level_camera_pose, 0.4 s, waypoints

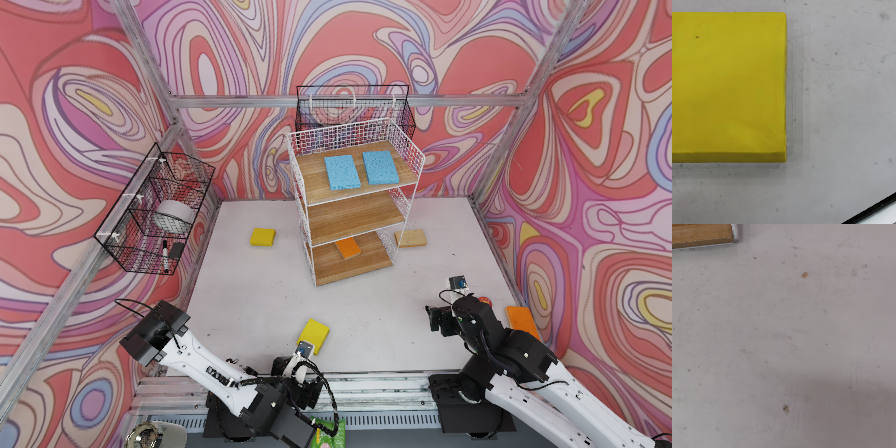R 295 731 313, -11 65 75, 99 0 15, 91. L -83 808 175, 32 70 64, 90 -1 -44, 90. Camera 884, 0 77 64, 100 0 0
R574683328489565575599500515091 L479702294532570564590499456090

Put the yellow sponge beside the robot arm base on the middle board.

R574683328488565575599500515091 L480703294534570563588499453091
